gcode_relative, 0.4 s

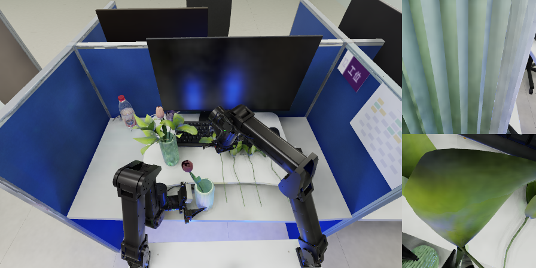R 362 -3 172, 16 19 -97, 29 -95 -14, 4. L 204 73 55, 15 -98 -14, -99 -15 0, 72. Camera -114 72 854, 64 0 -77, -2 -100 -2

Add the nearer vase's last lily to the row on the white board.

T1 G91 G1 X8.5 Y-6.8 Z-36.6 A-0.1 B8.9 C-2.0 S0.0
T2 G91 G1 X1.7 Y0.1 Z-0.7 A0.2 B0.1 C0.0 S87.4
